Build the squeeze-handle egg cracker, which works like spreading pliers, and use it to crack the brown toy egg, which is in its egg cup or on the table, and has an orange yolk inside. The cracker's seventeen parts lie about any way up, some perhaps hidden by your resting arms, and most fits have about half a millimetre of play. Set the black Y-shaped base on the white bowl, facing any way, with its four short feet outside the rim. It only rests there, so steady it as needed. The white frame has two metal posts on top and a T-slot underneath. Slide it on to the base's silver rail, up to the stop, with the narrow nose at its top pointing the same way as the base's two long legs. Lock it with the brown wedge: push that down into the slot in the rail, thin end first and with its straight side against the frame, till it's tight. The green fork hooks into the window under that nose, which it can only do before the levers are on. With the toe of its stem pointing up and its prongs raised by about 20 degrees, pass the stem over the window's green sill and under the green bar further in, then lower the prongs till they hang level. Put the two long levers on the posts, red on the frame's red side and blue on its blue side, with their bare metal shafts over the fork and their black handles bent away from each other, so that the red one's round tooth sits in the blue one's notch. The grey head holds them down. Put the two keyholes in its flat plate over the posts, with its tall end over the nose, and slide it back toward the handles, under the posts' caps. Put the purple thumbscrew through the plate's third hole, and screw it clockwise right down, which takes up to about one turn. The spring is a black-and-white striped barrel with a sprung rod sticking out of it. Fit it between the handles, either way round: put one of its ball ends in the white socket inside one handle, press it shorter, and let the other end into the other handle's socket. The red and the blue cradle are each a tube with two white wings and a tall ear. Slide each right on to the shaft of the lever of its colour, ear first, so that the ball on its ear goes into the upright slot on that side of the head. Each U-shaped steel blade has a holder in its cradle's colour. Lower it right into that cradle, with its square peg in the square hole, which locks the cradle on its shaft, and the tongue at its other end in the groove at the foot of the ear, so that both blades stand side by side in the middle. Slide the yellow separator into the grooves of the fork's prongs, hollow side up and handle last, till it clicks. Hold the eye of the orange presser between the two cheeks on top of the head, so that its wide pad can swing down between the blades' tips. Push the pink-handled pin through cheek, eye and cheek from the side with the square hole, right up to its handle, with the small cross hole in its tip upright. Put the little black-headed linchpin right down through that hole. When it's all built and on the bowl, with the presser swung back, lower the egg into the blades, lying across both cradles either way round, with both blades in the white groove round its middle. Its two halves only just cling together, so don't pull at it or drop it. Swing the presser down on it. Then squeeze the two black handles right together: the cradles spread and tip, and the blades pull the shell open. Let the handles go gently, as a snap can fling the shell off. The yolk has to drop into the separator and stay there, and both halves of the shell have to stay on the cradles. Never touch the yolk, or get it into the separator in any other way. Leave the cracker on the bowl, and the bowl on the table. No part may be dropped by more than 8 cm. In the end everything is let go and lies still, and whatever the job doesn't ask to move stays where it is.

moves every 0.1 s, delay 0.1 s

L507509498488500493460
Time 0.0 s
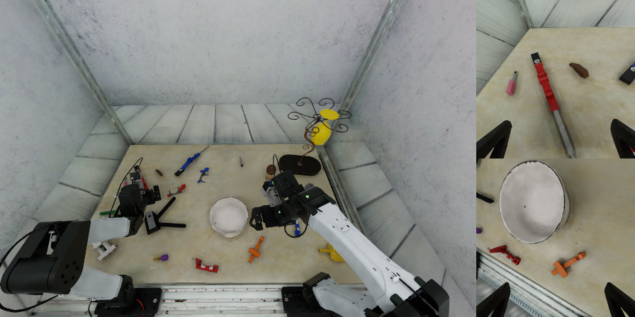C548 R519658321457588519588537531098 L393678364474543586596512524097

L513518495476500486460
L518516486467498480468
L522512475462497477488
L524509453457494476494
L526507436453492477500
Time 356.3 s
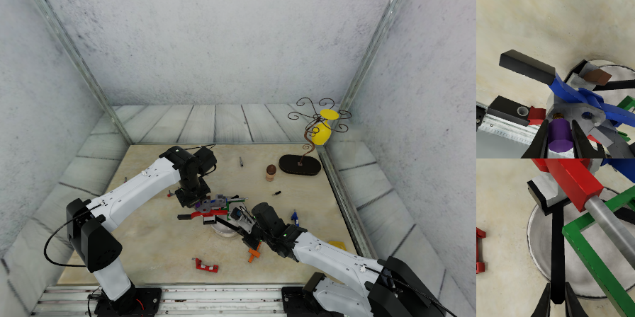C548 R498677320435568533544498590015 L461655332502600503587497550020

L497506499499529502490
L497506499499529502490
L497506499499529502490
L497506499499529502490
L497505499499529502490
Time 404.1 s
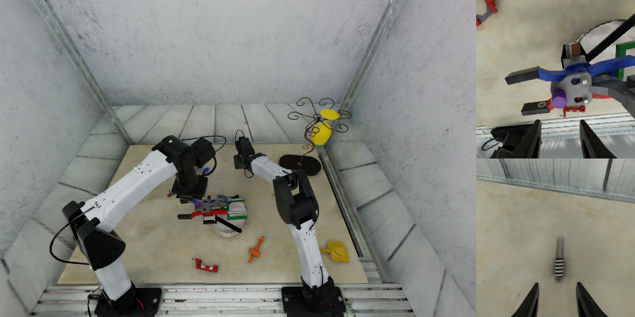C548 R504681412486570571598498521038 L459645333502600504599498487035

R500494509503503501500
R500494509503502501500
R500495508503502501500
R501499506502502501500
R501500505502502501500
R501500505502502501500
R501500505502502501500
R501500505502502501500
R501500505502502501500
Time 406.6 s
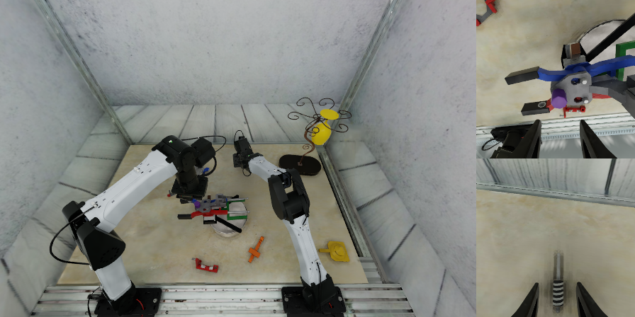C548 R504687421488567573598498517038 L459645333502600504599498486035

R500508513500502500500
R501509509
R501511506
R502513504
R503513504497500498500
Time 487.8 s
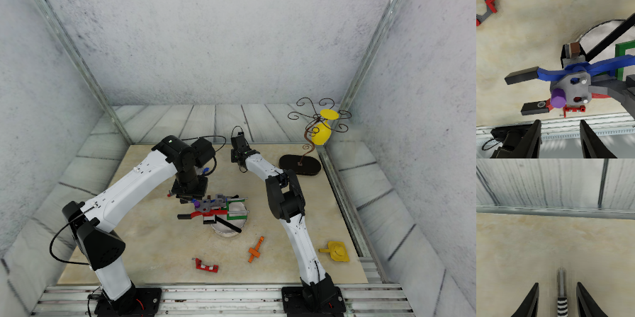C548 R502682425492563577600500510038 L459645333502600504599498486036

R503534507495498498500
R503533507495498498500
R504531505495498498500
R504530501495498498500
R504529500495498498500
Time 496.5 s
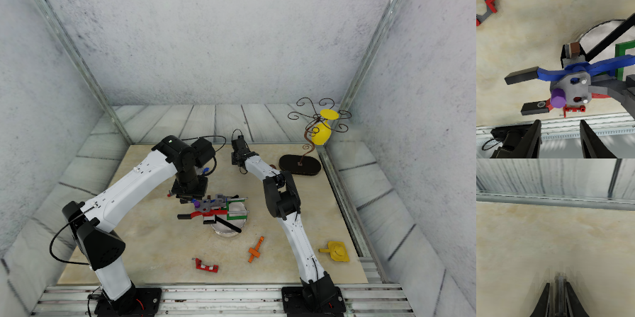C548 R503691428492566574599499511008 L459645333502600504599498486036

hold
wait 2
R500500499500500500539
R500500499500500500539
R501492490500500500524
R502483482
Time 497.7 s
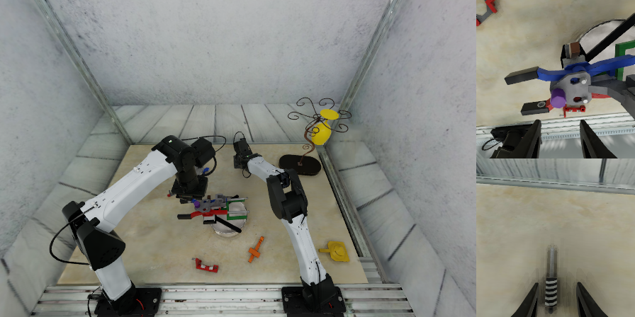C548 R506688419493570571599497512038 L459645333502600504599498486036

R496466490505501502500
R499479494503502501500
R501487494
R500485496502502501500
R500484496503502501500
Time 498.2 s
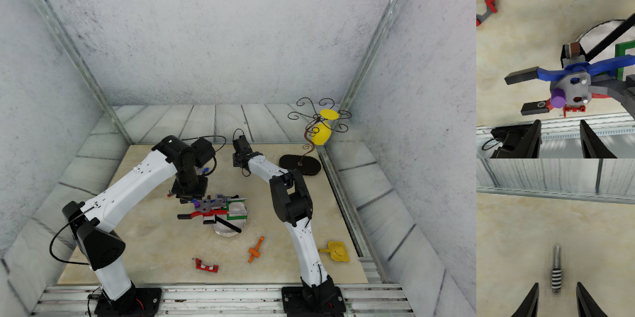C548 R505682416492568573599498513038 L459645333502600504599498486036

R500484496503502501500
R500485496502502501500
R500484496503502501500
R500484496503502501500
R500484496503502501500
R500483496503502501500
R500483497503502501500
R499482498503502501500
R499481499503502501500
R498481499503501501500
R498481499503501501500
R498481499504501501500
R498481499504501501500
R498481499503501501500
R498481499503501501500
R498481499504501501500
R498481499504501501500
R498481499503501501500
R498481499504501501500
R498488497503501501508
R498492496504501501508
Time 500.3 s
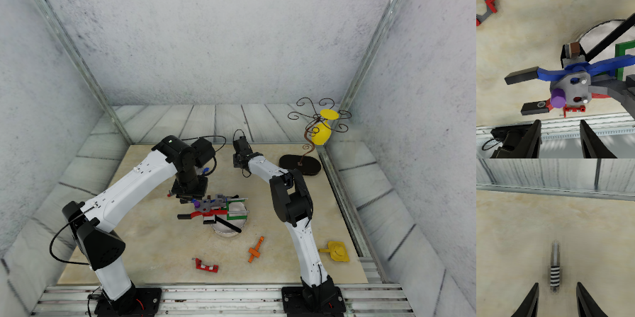C548 R505683416493569572599498512040 L459645333502600504599498486036

R498495495504501501500
R497491497504501502500
R496486500506501502500
R496484502506501503500
R496487500506501502500
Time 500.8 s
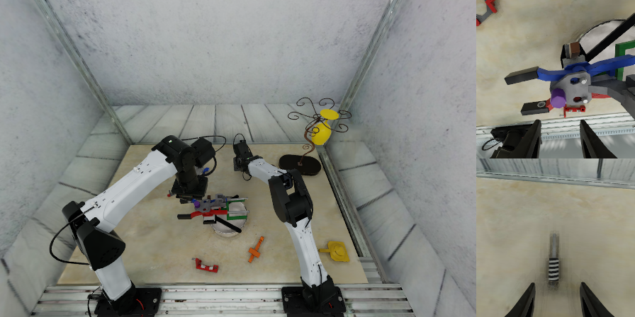C548 R506688413493570571599497512046 L459645333502600504599498486036

R496488500505501502500
R496489500505501502500
R496487500505501502500
R496487501505501502500
R496485501505501502500
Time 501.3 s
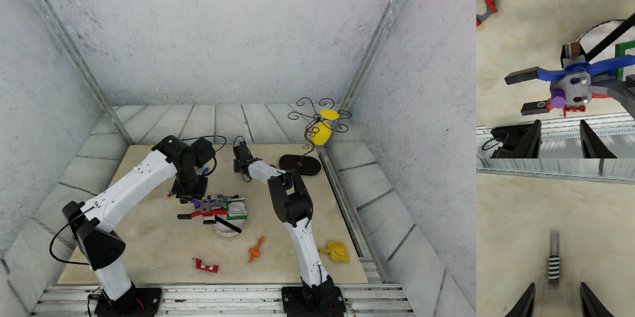C548 R506690413493570571599497512046 L459645333502600504599498486036

R496484501505501502500
R497484501505501502500
R497484501504501502500
R497483501504501502500
R497483501504501502500
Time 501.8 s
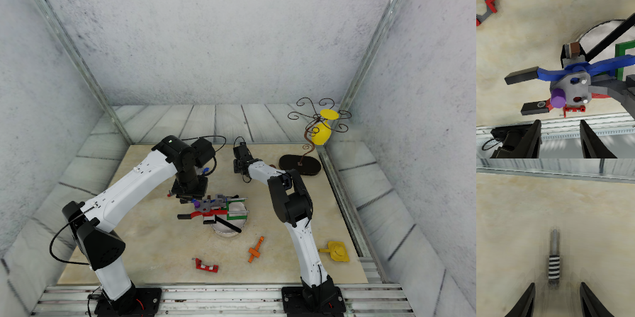C548 R506690413493570572599498512046 L459645333502600504599498486036

R496483501504501502500
R497483501504501502500
R497483501504501502500
R497483501504501502500
R497483501504501502500
R497483501504501502500
R497484501504501501500
R497487501504501501500
R498492501
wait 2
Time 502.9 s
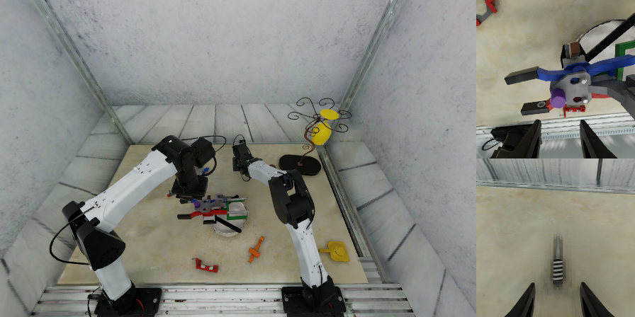C548 R504685413492567574599499511046 L459645333502600504599498486036

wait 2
R501506506
R500510511
R499511512
R499515515
R500524513
R501531512497500498500
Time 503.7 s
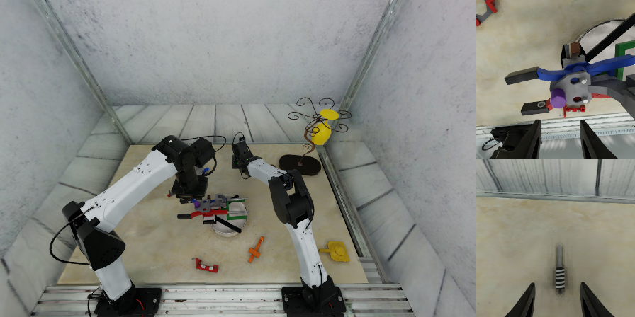C548 R503683416492564576599500511046 L459645333502600504599498486036

R502532509496500498500
R502527508497499498500
R502524508497499498500
R503523509497500499500
R503525511497500499500
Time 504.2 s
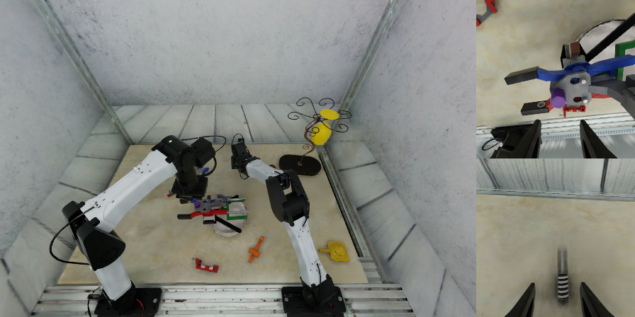C548 R502686418492564576599500511046 L459645333502600504599498486036

R504526507496500498500
R505526504496499498500
R505525502496499498500
R504524501496499498500
R504524501496499498500
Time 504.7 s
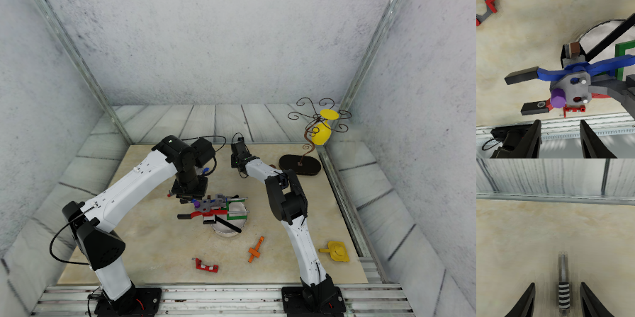C548 R502687420492563577599500510046 L459645333502600504599498486036

R504524501496499498500
R504524501496499498500
R504524501496499498500
R504521501496499498500
R502513501497499499500
R499502501
R498496501
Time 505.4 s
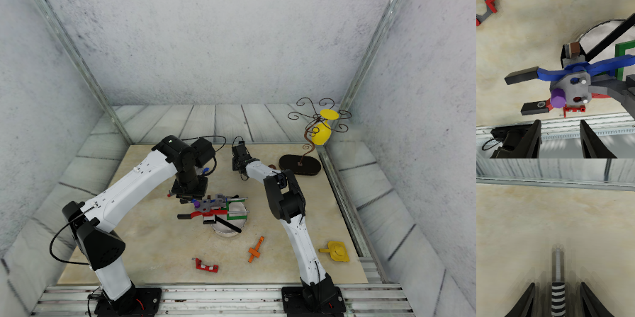C548 R504693420493566575599498510046 L459645333502600504599498486036

R497497500
R498499499
R498499499
R498500499
R498500499
R499500498
R499501498
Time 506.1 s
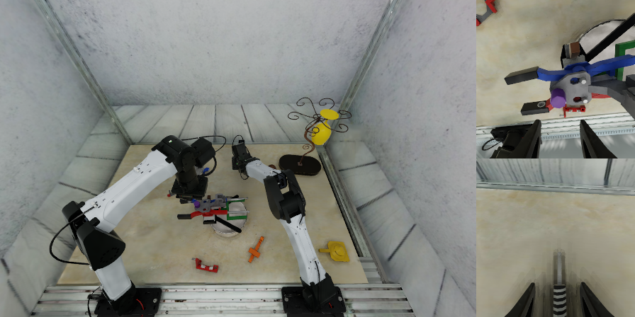C548 R503692421493566575599499510046 L459645333502600504599498486036

R499501498
R499502498
R499501498
R499501498
R499501498
R499501498
R499501498499499500460
R499501498499499500460
R499501498499499500475
R501505496
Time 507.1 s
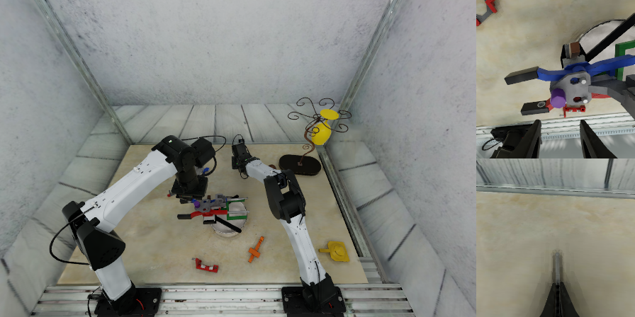C548 R503691421492565576599499511002 L459645333502600504599498486036

R501505496
R501505496
R501505496
R501505496
R501505496
R501505496
R501505496
R501505496
R501504496
R502505497
R502504497
R502504497
R502504497
R502504497
R502504497
R502504497
R502504497
R502504497
R502504497
R501504497
R501504497
R502504497
R501504497
R501504497499501499540
R501504497499501499540
R501495489499500499531
R499476487503500501507
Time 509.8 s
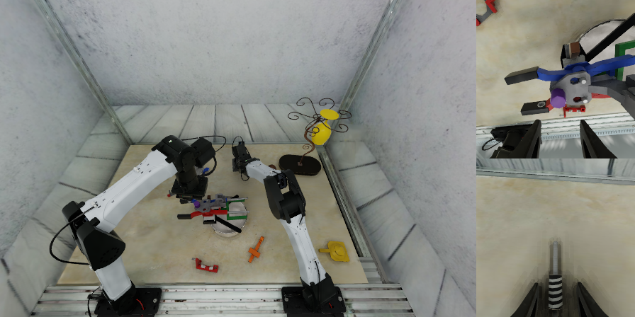C548 R504695419493569572599498511041 L459645333502600504599498486036

R499466481504500502500
R498457480505501502500
R494448483507500503500
R491440486509500504500
R489442497511501505500
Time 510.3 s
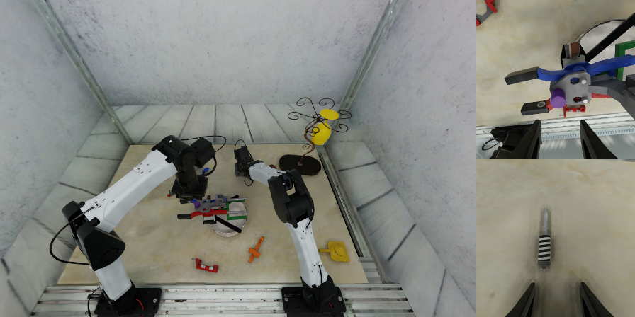C548 R508693408495574567599496512046 L459645333502600504599498486036

R490450506512502505500
R491461512512502505500
R493469511510502504500
R493469511510502504500
R493469512510502504500
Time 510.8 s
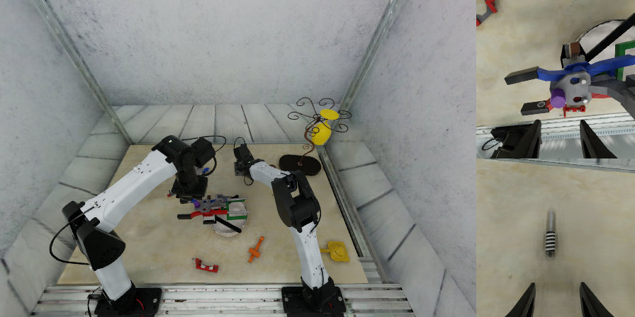C548 R507687405494573568599496513046 L459645333502600504599498486036

R492469512511502504500
R492468513511502504500
R492468513511502505500
R492468513511502505500
R492468513511502504500
R492468513511502505500
R492468513511502505500
R492468513511502505500
R492468513511502505500
R492468513511502505500
R492468513511502504500
R493471512510502504500
R494478509508501503500
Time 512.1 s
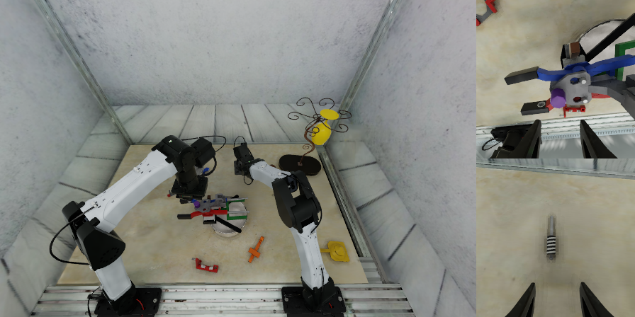C548 R506684406494571570599497512046 L459645333502600504599498486036

R496486508506501502500
R497489507504501501500
R497490506504500501500
R497490506504500501500
R497490506504500501500
R497490506504500501500
R497495510504500501500
R497499513504499501500
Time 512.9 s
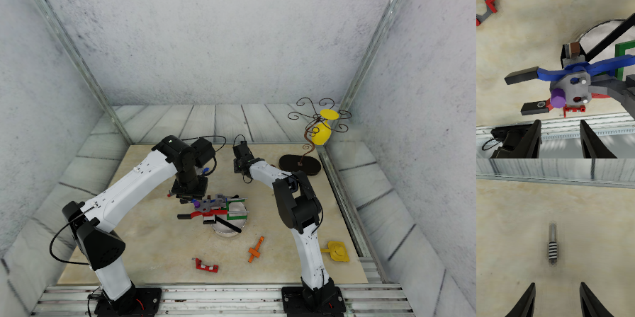C548 R506682407493569572599498511046 L459645333502600504599498486036

R497502515504499501500
R497503514503499500500
R497508513
R498515512
R499520512
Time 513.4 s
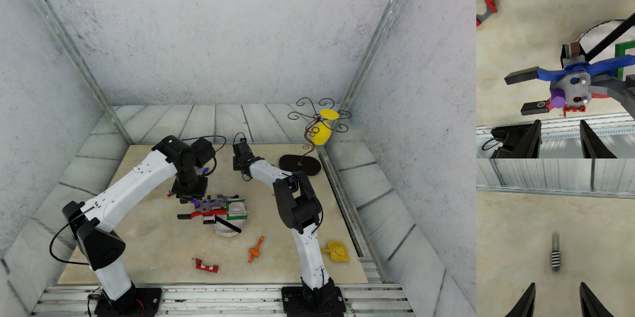C548 R505678409492566575599499511046 L459645333502600504599498486036

R499523512499498498500
R499522512499497498500
R499518511
R499515510
R499513509
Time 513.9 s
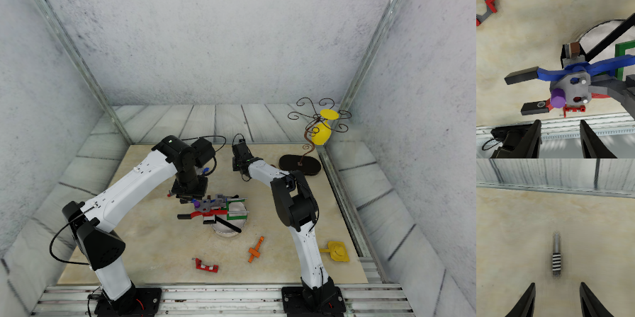C548 R504682411492566575599498512046 L459645333502600504599498486036

R499514507
R499515507
R500515506
R500515506
R500516506
R500516506
R500516506
R500516506
R500516506
R500514505
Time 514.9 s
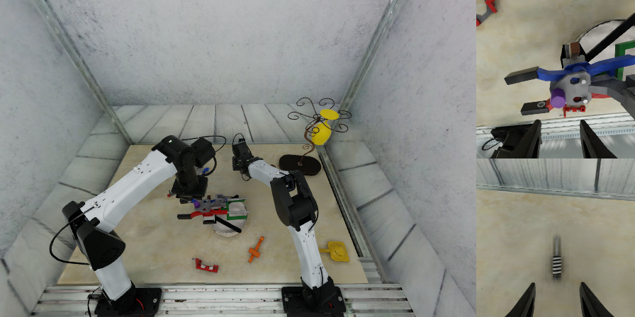C548 R504682412492566575599498513046 L459645333502600504599498486036

R499509504
R499507504
R499507504
R499507504
R499507504
R499507504
R499507504
R499505502
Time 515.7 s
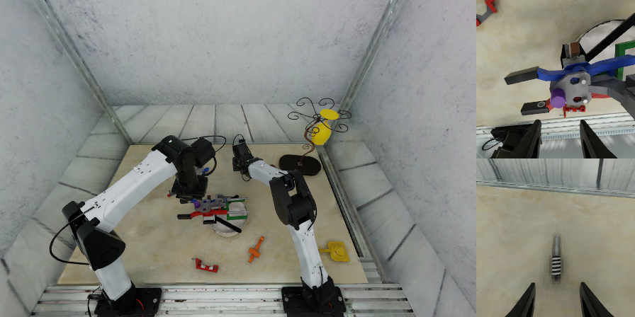C548 R504684412492566574599498513046 L459645333502600504599498486036

R499502501
hold
hold
R499505506
R499510511
R499511511
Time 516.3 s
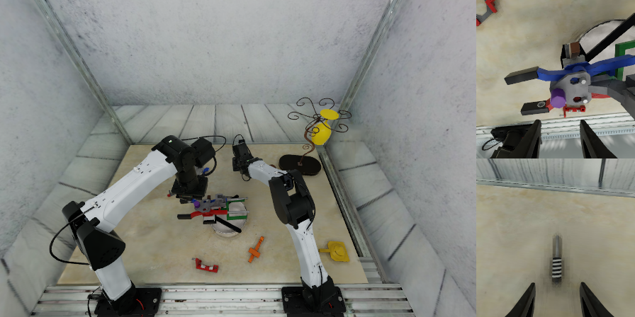C548 R504685414491566574599498514046 L459645333502600504599498486036

R501513509
R500511508
R499508508
R499508507
R500507504
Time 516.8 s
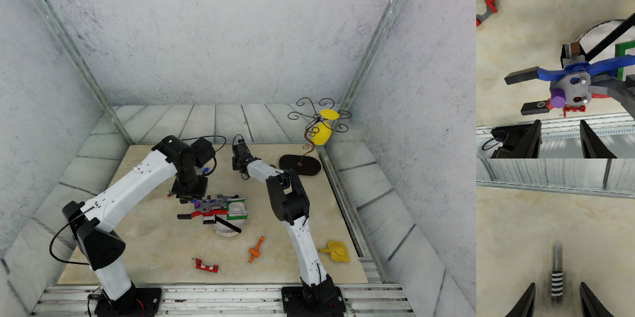C548 R503689418491566575599498514046 L459645333502600504599498486036

R500508504
R501508504
R501509505
R501508502
R501506500
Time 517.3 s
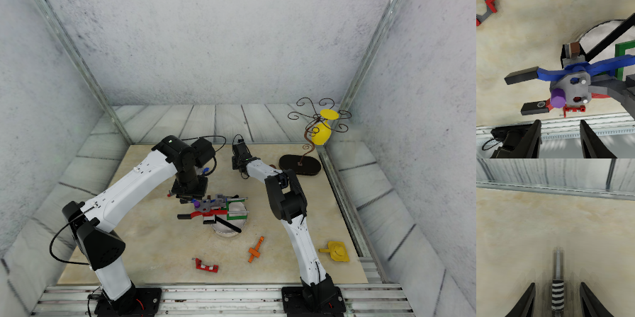C548 R503691420491565575599498514046 L459645333502600504599498486036

R501504498
R501504498
R501504498
R501504498
R501504498
R501504498
R501504498
R501504498
R501504498
R501503498
R501502498
hold
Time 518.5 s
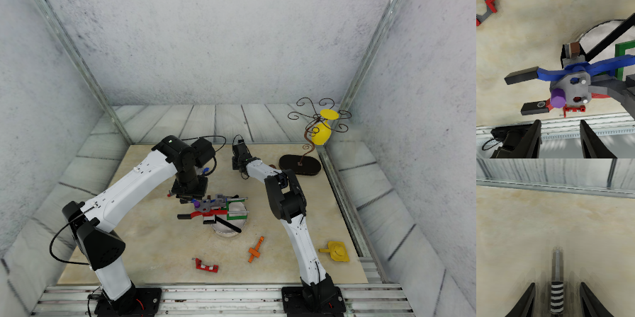C548 R503692420491566575599498514046 L459645333502600504599498486036

hold
hold
R500503499
R500504500
R500506500
R500508500
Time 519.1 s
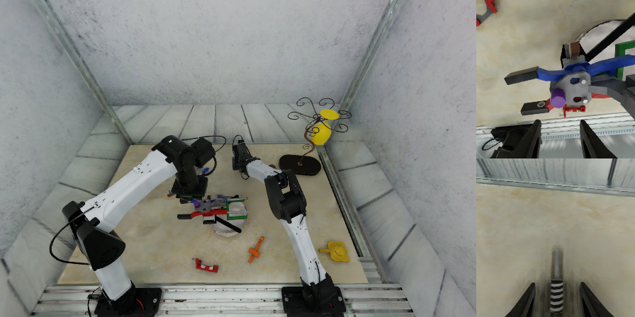C548 R503692420491567574599498514046 L459645333502600504599498486036

R500508500
R500507501
R499507501
R499507501
R499507502
